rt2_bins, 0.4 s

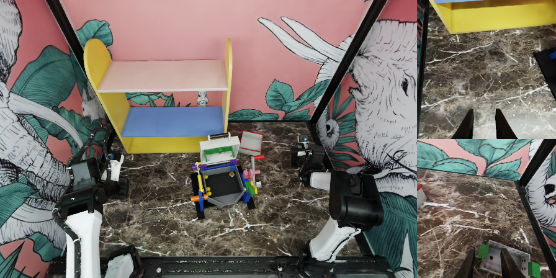R 461 -387 91, 87 -16 -46, -8 -98 19, 28. L 237 336 223, 64 -6 -77, -10 -99 0, 24. Camera -112 36 878, 64 0 -77, -1 -100 0

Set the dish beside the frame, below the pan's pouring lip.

0 155 158 129 121 158 173 176 128 128 128 128 128 128 190
